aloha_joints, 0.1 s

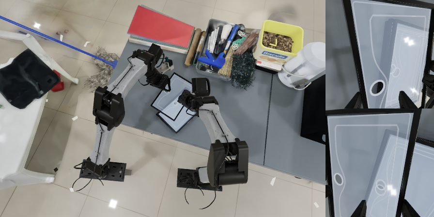R joints 10 91 58 -30 -13 37, 362 -127 86, 40 30 -86, -31 -84 -44, 46. L joints -22 134 121 -71 30 6, 415 -30 92, -9 -50 -86, -48 -74 47, 48. Camera 5 -45 902, 35 2 -94, 9 -100 1
[-0.388, 2.338, 2.119, -1.232, 0.518, 0.105, 0.51, 0.175, 1.590, 1.017, -0.518, -0.226, 0.646, 0.49]

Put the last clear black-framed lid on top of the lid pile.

[-0.473, 2.319, 2.104, -1.252, 0.593, 0.200, 0.50, 0.173, 1.380, 0.871, -0.412, -0.189, 0.789, 0.49]
